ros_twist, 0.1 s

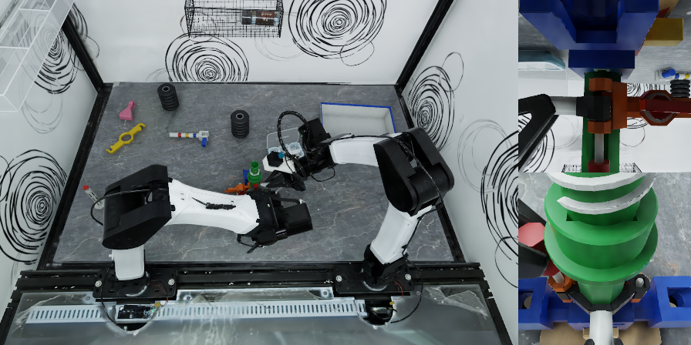R 255 -44 84, -13 82 -56, 99 16 1, 12. L 212 -3 127, 86 9 -50, -12 99 -2, 11. Camera -196 20 860, 53 -4 -85, -3 -100 3

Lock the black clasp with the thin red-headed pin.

right_twist: {linear: {x: 0.000, y: 0.000, z: 0.000}, angular: {x: 0.00, y: 0.00, z: 0.00}}
right_gripper: {position: 0.000}
left_twist: {linear: {x: -0.008, y: 0.009, z: -0.026}, angular: {x: 0.04, y: 0.09, z: -0.02}}
left_gripper: {position: 0.000}
